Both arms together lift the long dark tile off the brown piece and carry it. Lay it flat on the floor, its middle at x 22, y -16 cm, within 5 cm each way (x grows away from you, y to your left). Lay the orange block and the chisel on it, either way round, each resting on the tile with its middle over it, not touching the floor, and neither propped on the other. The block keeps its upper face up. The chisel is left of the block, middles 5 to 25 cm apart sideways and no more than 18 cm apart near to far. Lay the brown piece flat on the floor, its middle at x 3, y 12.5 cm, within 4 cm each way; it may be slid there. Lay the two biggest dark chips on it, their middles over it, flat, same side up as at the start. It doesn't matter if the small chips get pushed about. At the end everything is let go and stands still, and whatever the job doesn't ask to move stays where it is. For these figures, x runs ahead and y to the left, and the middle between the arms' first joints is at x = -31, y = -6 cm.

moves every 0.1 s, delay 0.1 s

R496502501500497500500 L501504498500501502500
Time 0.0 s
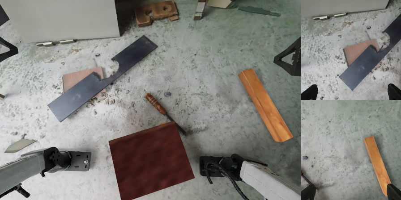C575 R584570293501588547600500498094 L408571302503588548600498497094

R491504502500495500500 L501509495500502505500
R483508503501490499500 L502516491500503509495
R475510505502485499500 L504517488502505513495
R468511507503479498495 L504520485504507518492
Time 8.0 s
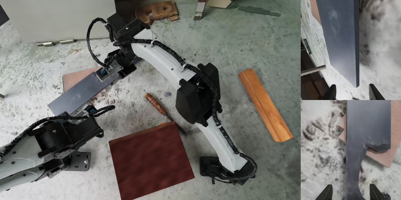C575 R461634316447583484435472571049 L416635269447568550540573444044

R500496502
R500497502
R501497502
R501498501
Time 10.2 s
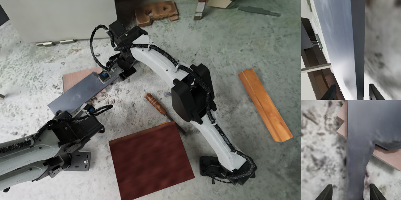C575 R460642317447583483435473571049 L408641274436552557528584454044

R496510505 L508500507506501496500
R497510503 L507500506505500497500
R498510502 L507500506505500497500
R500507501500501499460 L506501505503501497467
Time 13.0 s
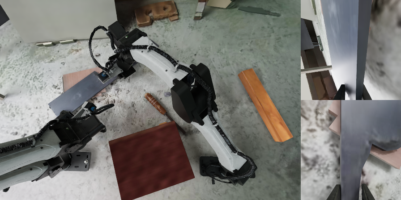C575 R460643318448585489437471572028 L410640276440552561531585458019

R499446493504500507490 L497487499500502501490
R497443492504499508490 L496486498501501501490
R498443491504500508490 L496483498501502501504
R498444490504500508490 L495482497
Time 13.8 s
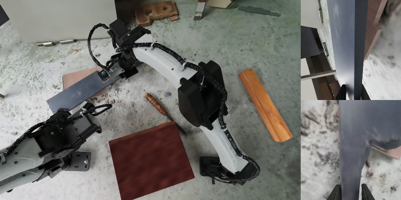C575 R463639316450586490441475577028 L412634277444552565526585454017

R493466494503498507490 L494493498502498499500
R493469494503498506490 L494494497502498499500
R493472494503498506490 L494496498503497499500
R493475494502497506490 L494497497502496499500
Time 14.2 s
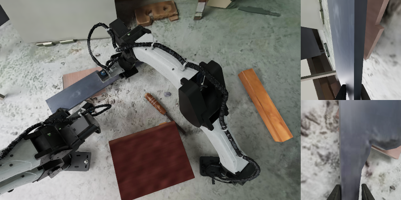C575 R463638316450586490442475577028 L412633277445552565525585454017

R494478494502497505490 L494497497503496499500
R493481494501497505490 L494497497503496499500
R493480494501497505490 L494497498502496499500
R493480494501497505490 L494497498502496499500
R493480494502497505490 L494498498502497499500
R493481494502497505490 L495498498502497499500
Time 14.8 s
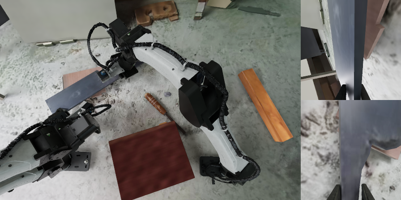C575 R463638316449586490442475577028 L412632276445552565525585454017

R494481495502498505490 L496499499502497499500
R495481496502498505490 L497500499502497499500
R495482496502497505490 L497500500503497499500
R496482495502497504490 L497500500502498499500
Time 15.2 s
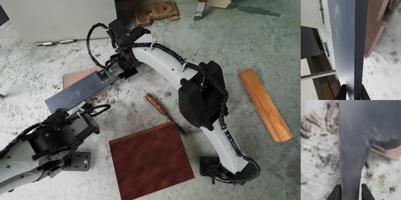C575 R463638316449586489442475577028 L411632276445552565526585454017

R496481496502498505490 L498500500502498500500
R496482496502498504490 L498499501
R502478499502499504490 L502497506502500500500
R508473502502500504490 L507495512502502500500
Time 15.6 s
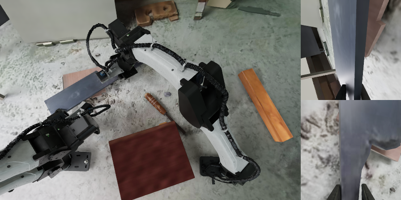C575 R462638316449585490442475577028 L411632276444552564526585454017

R520468509502503504490 L517492522502504500500
R531463513502504504490 L526489532502507500500
R541462518501507503490 L533490543503511499500
R545461522502508503490 L536492551504514498500
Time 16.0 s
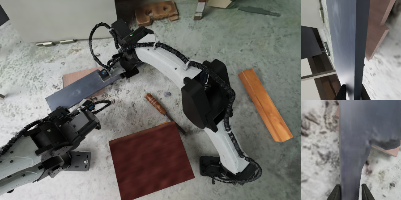C575 R467637318448585492446475580028 L414631281444552564524585452017

R537462519503507503490 L530495545503514498500
R536463520504506504490 L531496546502514499500
R536462523506506504490 L533495547502515499500
R535461522506506504490 L533495546503515500500
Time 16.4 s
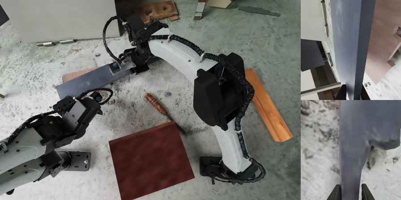C575 R476637322449586494453478586028 L419632290449553568522584451017

R536461524507506504490 L535493548503516499500
R536460526508506504490 L536492550504516499500
R534460526509505505490 L534491548504515500500
R535460527509506505490 L536490550504516499500
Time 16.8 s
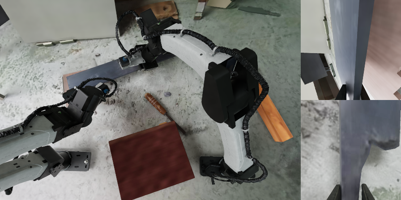C575 R486638328449586497462480590028 L426633302456555571518583447016

R535459528510506504490 L537488552505516499500
R533459527510506504490 L535488550505516499500
R534459528510506504490 L536488551506516499500
R534459529511506504490 L537488552506517499500
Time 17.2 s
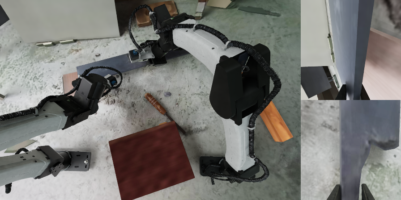C575 R494638333449586501469481593028 L432633311462556574514583445016

R533459529511506503490 L537488551506516499500
R533458529511506503490 L538487552506517499500
R533458530512506503490 L538486552506517499500
R532458529511505503490 L537487551506517499500
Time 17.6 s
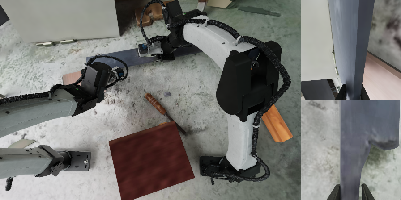C575 R505638339450587506478481596028 L441634324469557577510582443016

R532458530511506503490 L538487552507517499500
R532458530512506503490 L538487552507517499500
R530458531512505503490 L537487552507517499500
R528462531512506503490 L535490552507517499500
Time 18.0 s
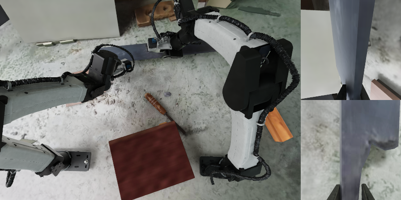C575 R515639344452587510487482597028 L450635336477558579505581442016

R525465531512506503490 L533494552508517499500
R516465526512503503490 L524493541508515499500
R511475524512500504490 L520500532508511500500
R506482522512497504490 L516504524508509501500
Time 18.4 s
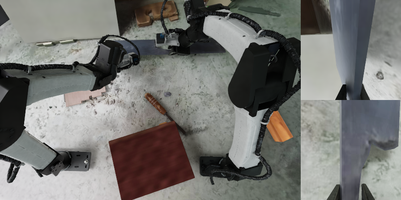C575 R522639347455588514495482598028 L456636344485558580502581442016

R506485522512496505490 L515506522507508501500
R503489519512495505490 L512506518507508501500
R502489518512495505490 L511503516507508501500
R501488517512495505490 L511500515507508501500
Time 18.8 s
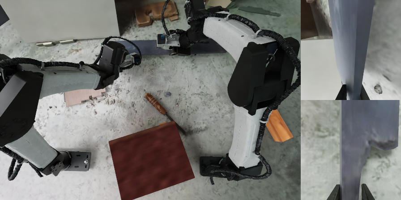C575 R523642349456589515496481598028 L457641346485558580502581442016

R501489517511494505490 L511498514507508501500
R502490517511495504490 L511495514507508501500
R502492516511495504490 L511495513507508501500
R502494516511494504490 L511495513507508501500
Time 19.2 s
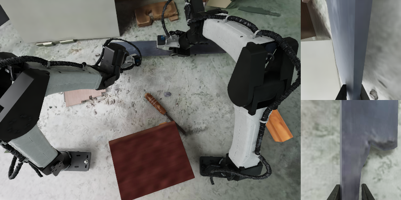C575 R523643349456588516496481598028 L457643347485558580502581442016

R502496516510495503490 L511495513507508501500
R502498516510495503490 L511495512507508501500
R502499516510495503490 L511495512507508502500
R502498515510495503490 L511495512507508502500
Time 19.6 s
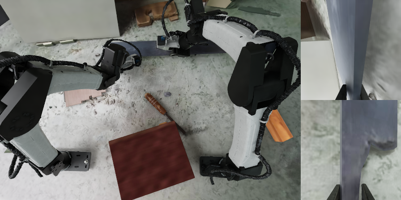C575 R523644349455588516496480598028 L457644347485557581503582443016

R502498515510495502490 L511494511506509502500
R502497514509495502490 L511494511506509501500
R503497514509495502490 L511494510506509501500
R502497514509495502490 L511494510506509502500
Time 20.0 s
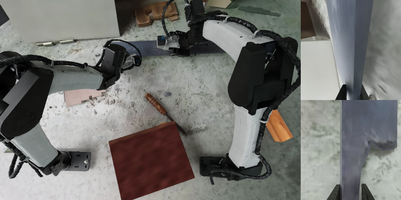C575 R523644350455588517496479598028 L457644347484557581503582443016

R502497513509495502490 L511494509505509502500
R502497512508495501490 L511493508505508502500
R502496510507495501490 L511493506504508501500
R502496509507495501490 L510492505503507501500
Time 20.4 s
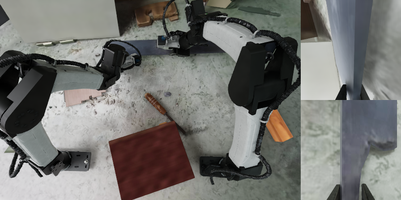C575 R523644351454587519496477597028 L457645349485555583502584445016

R501496508506495500490 L509493503502507501500
R499497505505496500490 L507495501502505502500
R497497502503497499490 L505497500501504502500
R496498501502497499490 L503498499500503502500
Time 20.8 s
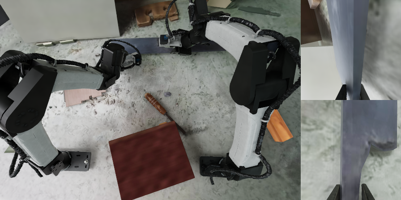C575 R524644353452585521495473596028 L459643350489552584501585447016

R496498500 L503499498
R496498499 L503499498
R496498499 L502499498
R497498500 L502499498
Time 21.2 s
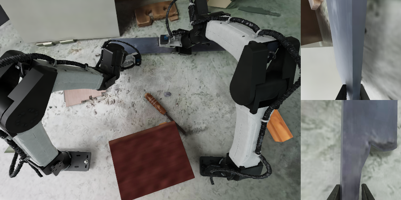C575 R524644353452585521494473596028 L459643351490552585500585448016

R499498500 L502499498
R499498500 L502499498
R498498500 L502499499
R499498500
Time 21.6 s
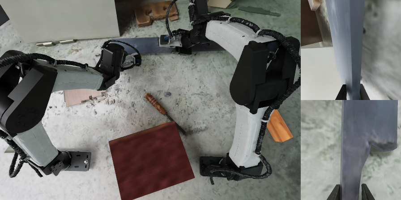C575 R524644353453585522494472596028 L459643350490552585499585448016

R498498500
R498498500
R498498500
R498498499
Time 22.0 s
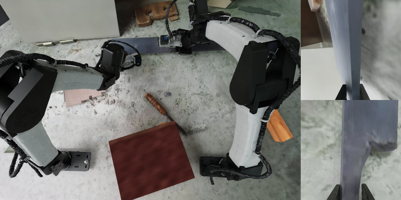C575 R525644353453586522492471596028 L459643351490552585498585448016

R498498499
R498498499
R498498499 L499500499500499500514
R498498499 L499500499500499500514
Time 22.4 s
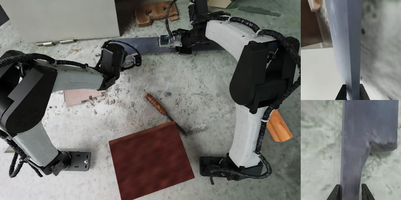C575 R525644354453586522491471595028 L459644350490553584495584447020

R498497499 L499494494501498498509
R497494499498504503490 L499488490503496496500
R497493499498504503490 L500478482503496495500
R498494499497505503490 L500470477503495495500
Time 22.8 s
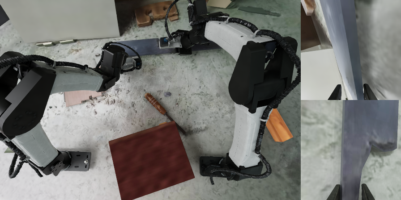C575 R524645353454586521487470595028 L459644347491555583492583444030

R499494500497506503490 L506468473504495495500
R499495500497505503490 L511470471504495494500
R499498501498505502490 L510493470494499495500
R499501501498505500490 L506516470483504497500
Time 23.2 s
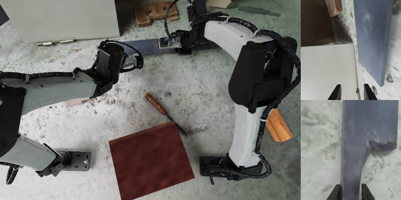C575 R524645353454586521487470595028 L464628342494548588494588452030

R499501501498505500490 L507527468476508498504
R500501501498505500490 L515528464473512497500
R500500501498505500514 L523524462472514496506
R500500501498505500514 L528520462471515495500
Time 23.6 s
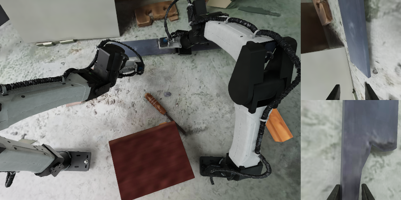C575 R524645353454587521487471595028 L466629333502562578487578438035

R500500501499505500513 L532517460471516495500
R502502501498505500500 L532517456470516495500
R505497497497504500500 L531518454470516496505
R506491494498503499500 L530518452469516497505
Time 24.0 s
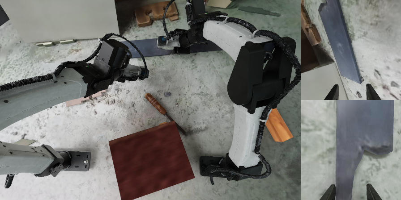C575 R523644354454586522490470595041 L476629325517576562478565427039

R506477491 L529517452469516497505
R507464487 L528517451469517498500
R513461481 L527520450468517499500
R518465476497501498500 L527523448467517500500
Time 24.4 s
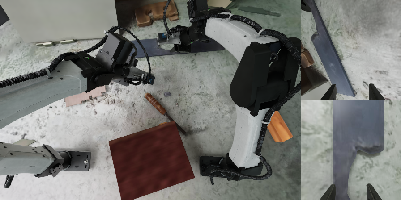C575 R523637354453585525491467594041 L484626317528584546468553422044

R525480473494506499500 L527527447466517501506
R529498468491511500500 L525530445465517502506
R540510466489516502507 L521529447466515503506
R547512467490518503507 L517526450468513503500
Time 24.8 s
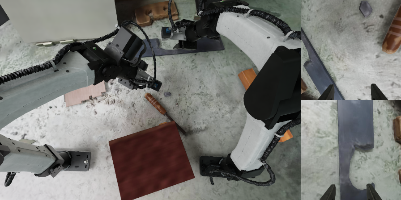C575 R526628347453584526495468595042 L493625308537590523454539420050

R548506474494518503500 L515524453470512504500
R546500478498518504500 L513523455471511504500
R543499478499518504500 L512523456471511504500
R543501476498518505500 L510523456471510505500
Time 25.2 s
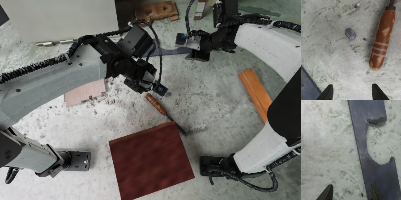C575 R541629337456585530515475596047 L501626300540592502442527423052

R531502483498513504500 L505522462474507505500
R531503483498513504508 L503521465474506505505
R533504479497513504508 L501521467474507506505
R540506472496515504505 L502521468473508506500
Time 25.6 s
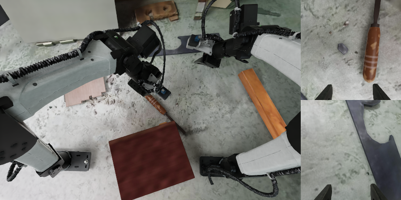C575 R551628332458584535529476593055 L504626296540591488434519427056

R533504479497512503500 L498521470475505506500
R532504479497513503500 L498522467477503507500
R532505476497513504500 L499521465478502507500
R539507470496516505500 L503522465479501507500
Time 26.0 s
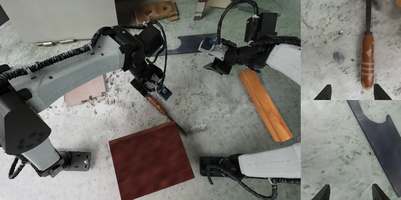C575 R561628326460583539542479588055 L506627294539590479429514431057

R531506476496512504500 L503522468481500507500
R530506477497512504508 L501525470482499507500
R530507475496512504508 L499527474483498507500
R537508468495515505500 L499530475483497507500
